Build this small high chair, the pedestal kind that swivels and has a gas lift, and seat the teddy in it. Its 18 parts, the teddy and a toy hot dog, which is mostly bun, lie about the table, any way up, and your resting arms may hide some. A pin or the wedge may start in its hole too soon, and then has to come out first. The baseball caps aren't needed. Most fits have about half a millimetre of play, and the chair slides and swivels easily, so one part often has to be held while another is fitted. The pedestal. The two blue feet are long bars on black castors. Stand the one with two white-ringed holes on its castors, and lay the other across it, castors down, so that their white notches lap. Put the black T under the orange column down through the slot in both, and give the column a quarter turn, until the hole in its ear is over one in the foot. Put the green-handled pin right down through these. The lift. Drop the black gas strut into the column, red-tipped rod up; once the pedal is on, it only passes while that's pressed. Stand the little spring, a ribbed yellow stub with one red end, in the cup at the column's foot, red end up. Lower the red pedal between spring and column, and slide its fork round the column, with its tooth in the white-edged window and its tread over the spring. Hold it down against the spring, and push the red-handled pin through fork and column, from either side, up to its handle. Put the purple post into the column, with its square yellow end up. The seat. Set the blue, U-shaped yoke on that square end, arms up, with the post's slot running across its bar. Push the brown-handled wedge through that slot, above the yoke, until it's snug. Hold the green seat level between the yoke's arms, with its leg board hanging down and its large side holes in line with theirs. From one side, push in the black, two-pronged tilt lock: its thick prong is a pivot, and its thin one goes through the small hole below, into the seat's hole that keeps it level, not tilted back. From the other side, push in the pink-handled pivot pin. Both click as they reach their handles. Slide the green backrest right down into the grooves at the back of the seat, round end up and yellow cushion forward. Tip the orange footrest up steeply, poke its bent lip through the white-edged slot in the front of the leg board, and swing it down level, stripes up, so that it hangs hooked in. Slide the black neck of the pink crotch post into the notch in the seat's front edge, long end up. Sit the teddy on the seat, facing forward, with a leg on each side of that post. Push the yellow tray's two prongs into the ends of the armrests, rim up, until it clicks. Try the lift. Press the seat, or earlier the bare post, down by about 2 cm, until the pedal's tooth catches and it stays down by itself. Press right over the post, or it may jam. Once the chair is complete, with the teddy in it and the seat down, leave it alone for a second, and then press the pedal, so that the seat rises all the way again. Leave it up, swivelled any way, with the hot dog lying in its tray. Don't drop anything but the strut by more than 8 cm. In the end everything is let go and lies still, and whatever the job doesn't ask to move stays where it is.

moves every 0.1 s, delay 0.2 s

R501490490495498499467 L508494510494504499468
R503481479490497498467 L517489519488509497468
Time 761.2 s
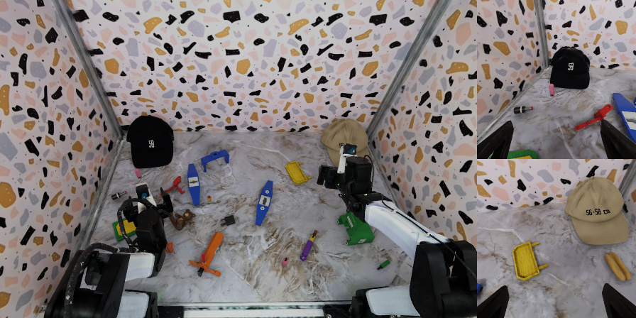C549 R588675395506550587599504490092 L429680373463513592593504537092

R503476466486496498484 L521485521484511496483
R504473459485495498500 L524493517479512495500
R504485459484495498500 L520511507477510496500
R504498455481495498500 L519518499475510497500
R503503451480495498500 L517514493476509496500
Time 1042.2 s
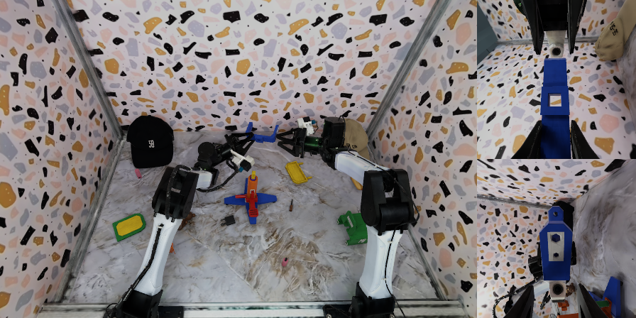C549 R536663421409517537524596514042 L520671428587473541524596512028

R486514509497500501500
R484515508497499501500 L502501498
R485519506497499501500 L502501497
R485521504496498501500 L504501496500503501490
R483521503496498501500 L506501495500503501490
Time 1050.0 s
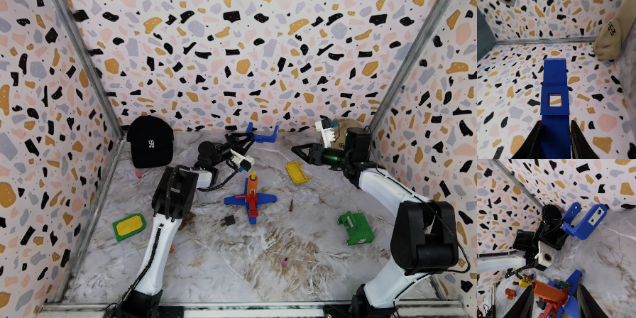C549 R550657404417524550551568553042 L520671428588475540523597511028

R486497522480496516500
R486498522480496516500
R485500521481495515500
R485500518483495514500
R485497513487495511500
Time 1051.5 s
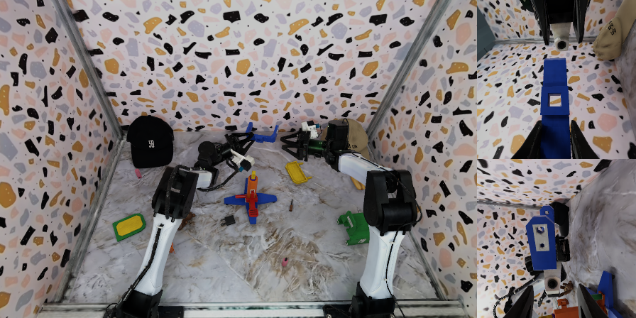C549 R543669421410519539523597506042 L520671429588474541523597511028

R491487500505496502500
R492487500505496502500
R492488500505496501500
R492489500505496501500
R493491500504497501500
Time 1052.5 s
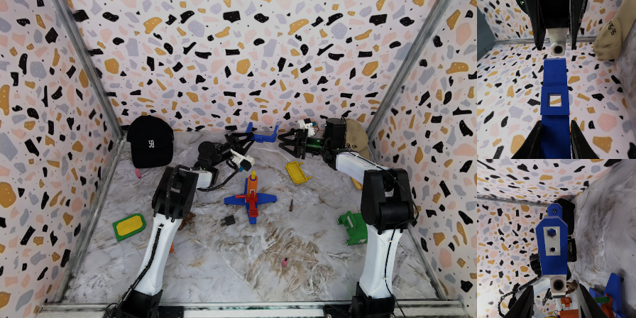C549 R541666421408516535521597509042 L520671429588474541523597511028

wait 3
R492502505500502499500
R485503509
R485503509
R484505509
R486505508499503499500
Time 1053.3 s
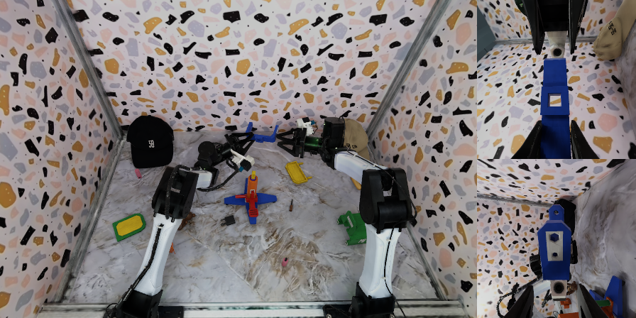C549 R537666422408516535521597512042 L520671429588474541523597511028

R488504509499504499500
R489504508499504499500
R492503507499503499500
R493503506499503500500
R493503506498503500500
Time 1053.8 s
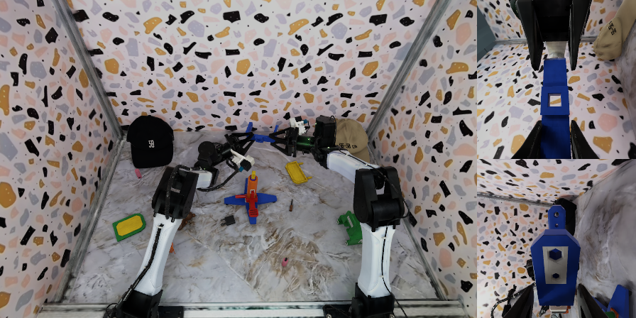C549 R532667424408516535522597512042 L520671429588474541523597511028

R492504505
R491504505498502500500
R494503504
R497503504
R499502503
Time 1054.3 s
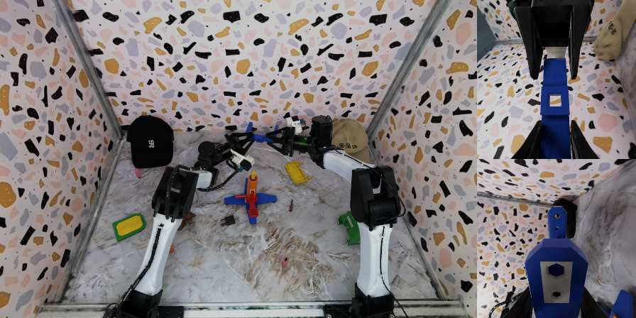C549 R530667425408516535522597513042 L520671429588474541523597511028

R499502503
R499502503
R499502503
R499502503
R500502502
hold
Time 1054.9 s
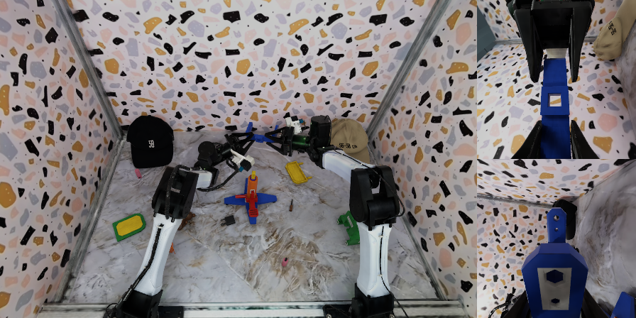C549 R529668426408516536522597511042 L520671429588474541523597511028

hold
hold
hold
R500500500500499500472
R500500499500499500472
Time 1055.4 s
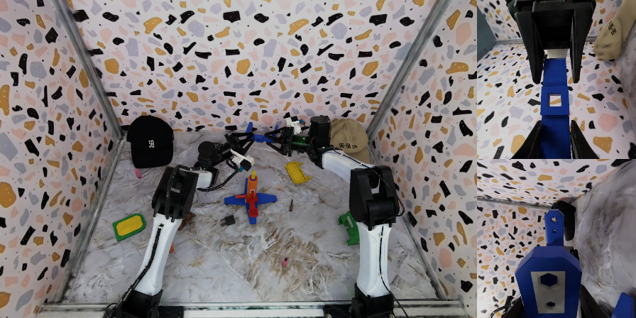C549 R529668426409517537522597510042 L520671429588474541523597511028

R500500499500500500485
R500500499500500500488
R500500499500500500488
R500500499500500500488
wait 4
L500500500500500500521
L500499500500500500521
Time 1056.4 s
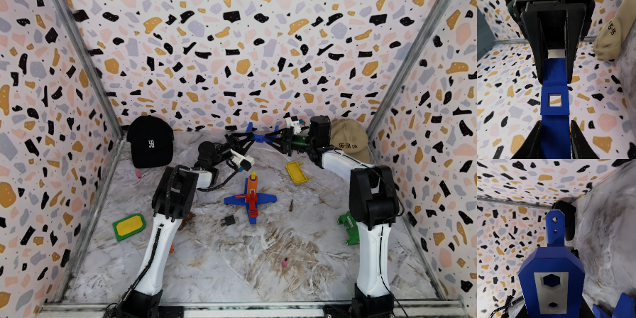C549 R529668426409517537522597511027 L520671429588474541523597511028

L500500500500500500515
hold
L500502501
L501502501
L490505496
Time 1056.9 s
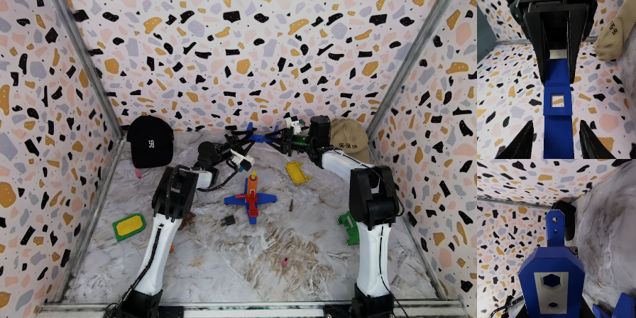C549 R529668426409517537522597510027 L520671428588474541524596512047

L479508492498501501500
L470507492492501501500
L464496495488502501500
R501496501 L467485502482501502500
R501496501 L476480506478502502500
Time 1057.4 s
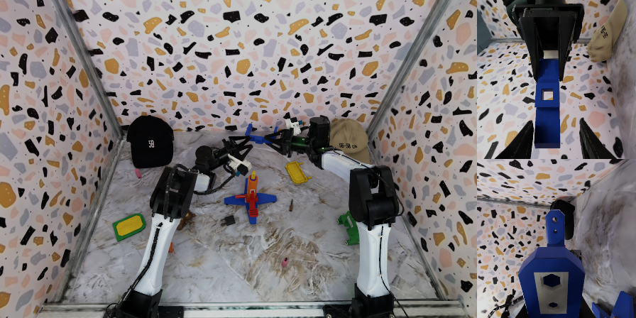C549 R529669425408517536522597509027 L514676426588478542522597503047

R501496501 L486481504475503502500
R501497501 L490488502472503502500
R501497501 L490495499469503502500
R500497501 L488497498468502502500
R500497500 L485496494468501502500
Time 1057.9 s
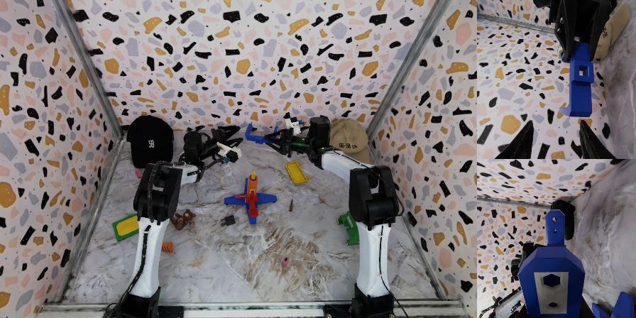C549 R529669426408517536522597510027 L507666428588491547521596479047

R500497500 L485494490468501501500
R500497501 L485492485469501501500
R500497500 L486492481469502500500
R500497500 L486492477469502500500
R500497500 L485491474469501500500
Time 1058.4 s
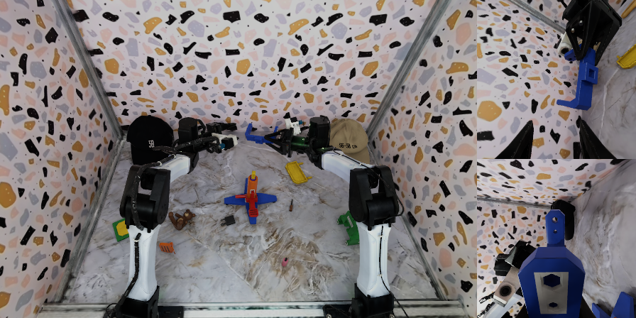C549 R529669426408517536522597510027 L502661425587510548520583448047

R500497500 L485488469470501499500
R500497500 L486485466470501499500
R500498500 L486483462471501498500
R500498500 L486483459471501498500
R500498500 L486483455471501498500
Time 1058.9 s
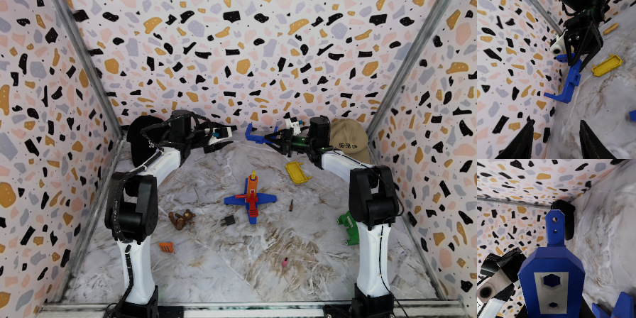C549 R529669426408517536522597510027 L497656416586527544521560423047

R500498500 L486482452471501497500
R500498500 L490486463478501497500
R500498500 L491486462479501497500
R499498500 L491486459478501497500
R500498500 L492486464481501497500
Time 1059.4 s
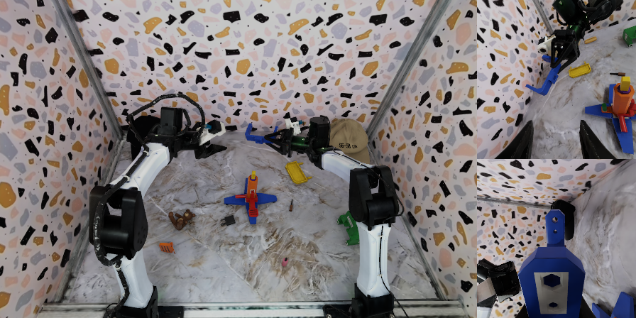C549 R529669426408517536522597510027 L492651402584539537523535409047

L492480460482501496500
L492479456481501495500
L493481458482501495500
L493479456483500496500
L493479454482500496500
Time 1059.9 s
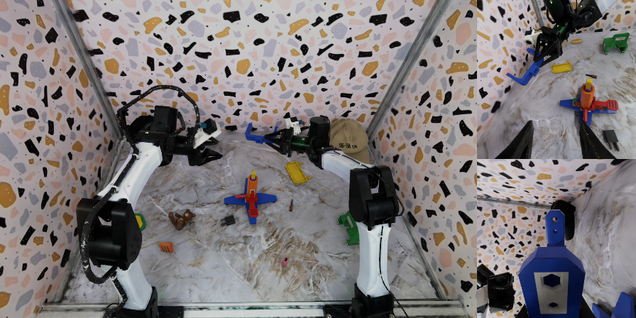C549 R529669426408517537522597510027 L488647388583548528526511404047

L494481461485501496500
R497495494508497498490 L496485474490501496500
R495491488516495497490 L499490485494502496500
R494489482522493496490 L500493491496502496500
R493487476525492496490 L501492493498502496500
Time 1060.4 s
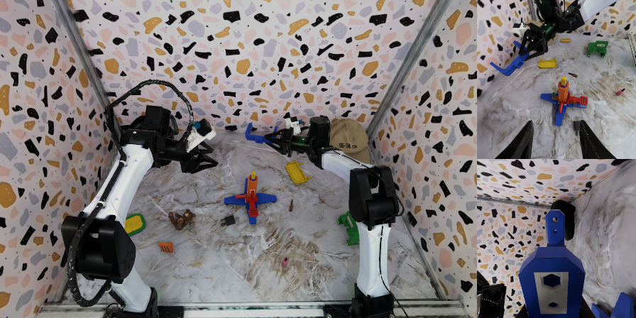C549 R529668426408516537523596514027 L486643379582551524528499404047

R491489473526491496490 L501491494499502495500
R491491472527491495490 L501491495500502495500
R492494472526492495490 L500491495500502496500
R493495472526492496490 L500493496501502497500
R493495472526492496490 L501495497
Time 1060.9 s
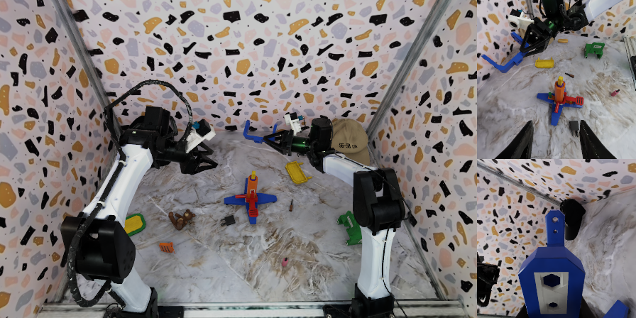C549 R527662418406511533526586544027 L486643378584550522528496404047

R493495472527492496490 L501496499
R493496471527492496490 L500498500
R494496470527493496490
R494497470526493496490
R495498470526493497490
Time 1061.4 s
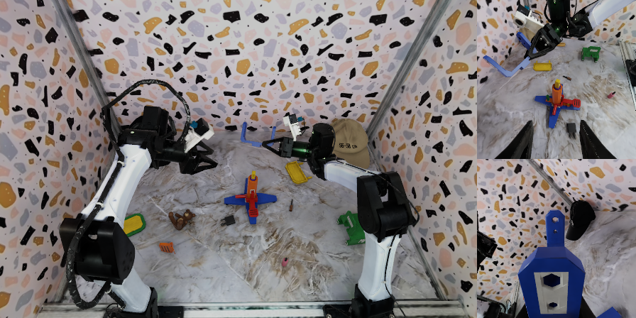C549 R525659409404506529525566571027 L486641377585548521526495404047

R495500470526493497490
R496502470526493497490
R496503470526494497490
R496503469526494497490
R497504470525495498490
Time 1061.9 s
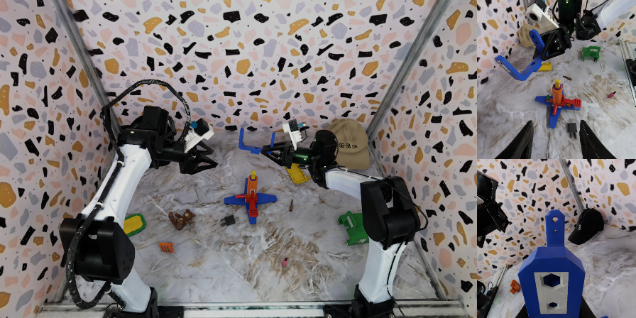C549 R523656399403501523521539589027 L486641377585548521526496404047

R497505472522495498490
R498507477518496498490
R498509481514497498490
R499511484510498498490
R499513485507498499490
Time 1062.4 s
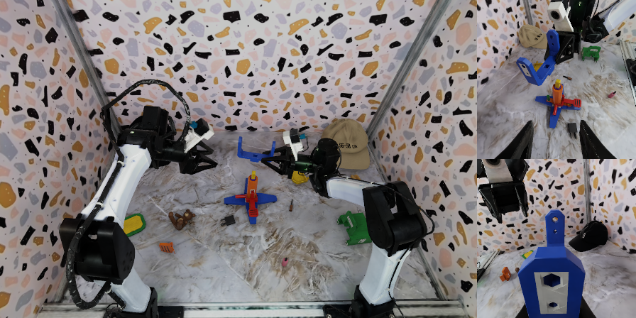C549 R522655390402497518517512598027 L486641377585548521526496404047

R499515486505498499490
R499515486505498499490
R499515487504498498490
R499513489
R499512492
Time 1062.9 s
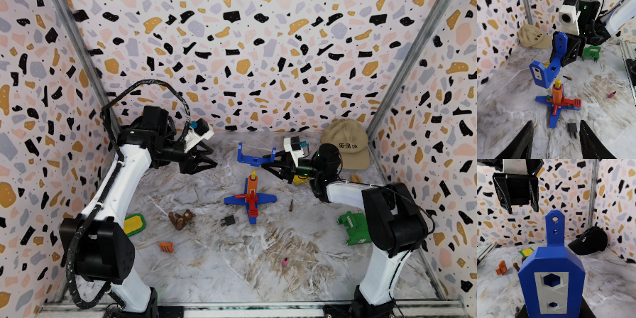C549 R522657387401496516516501599027 L486641377585548521526496404047

R499511493
R499511494497499499490
R499512494496499499490
R499512494496499499490
R499511495496500499490
